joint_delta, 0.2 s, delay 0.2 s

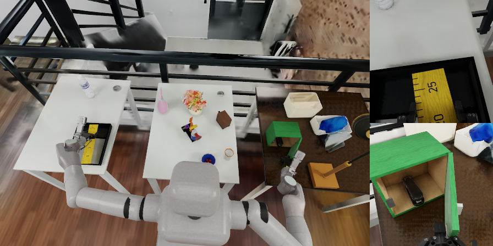R joints -46 47 28 -110 66 12 -22, 372 -573 106, 80 -40 -45, -45 -89 -1, 0. L joints -27 74 35 -47 -55 18 -34, 496 672 79, 74 3 -67, -6 -99 -11, 58. Camera -130 26 1279, 52 3 -85, 5 -100 0

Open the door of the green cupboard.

R431522585611492471689500 L500500500500499500500485
